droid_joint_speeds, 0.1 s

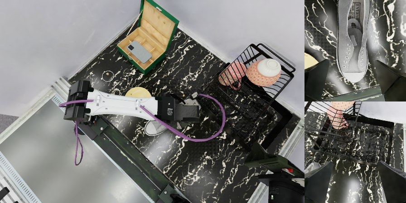R joints -3 62 73 -32 -14 -4, 335 -284 346, 92 19 -34, 20 -98 -2, 84. L joints -51 112 94 -55 -9 -29, 266 -5 104, 31 -12 -94, -36 -93 0, 83. Camera 149 -5 763, 18 16 -97, 67 -74 0

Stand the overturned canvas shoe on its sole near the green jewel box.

[0.00, 0.00, 0.00, 0.00, 0.00, 0.00, 0.00, 0.04, 0.11, -0.08, 0.18, 0.01, 0.04, 0.00]
